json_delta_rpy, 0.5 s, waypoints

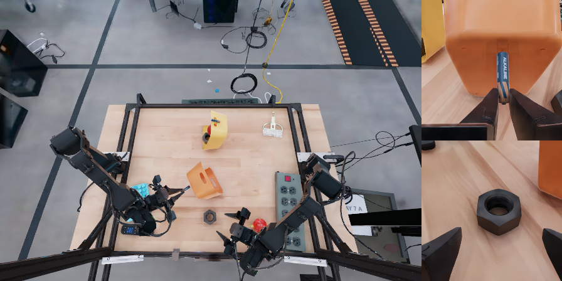R -246 -41 56, 38 75 -53, 89 -46 0, 72. L -129 132 136, 41 -79 -45, -89 -46 1, 9. Camera -254 1 924, 41 1 -91, 1 -100 -1

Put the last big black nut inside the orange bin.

{"right": {"position": {"x": 27.2, "y": 55.0, "z": -39.7}, "rotation": {"roll": 0.0, "pitch": -0.5, "yaw": -0.6}}, "left": {"position": {"x": -0.1, "y": -0.1, "z": -0.1}, "rotation": {"roll": -0.1, "pitch": 0.1, "yaw": 0.0}, "grip": 0.00}}
